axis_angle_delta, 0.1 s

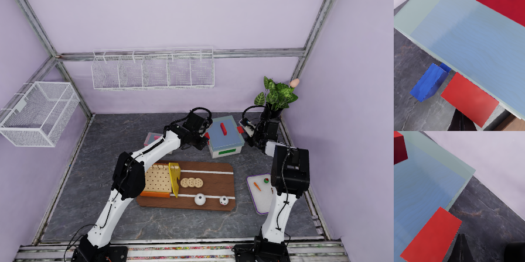R 542 -314 76, 77 42 -48, 60 -72 35, 0. L 478 -96 80, 45 -39 -81, -68 -73 -2, 0. Camera -118 -63 881, 64 -1 -77, -2 -100 -1

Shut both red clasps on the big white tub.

right position: -0.2 0.4 1.4; rotation: -0.55 -0.81 0.19 1.2
left position: 0.5 -0.8 1.2; rotation: -0.74 -0.67 0.00 2.1
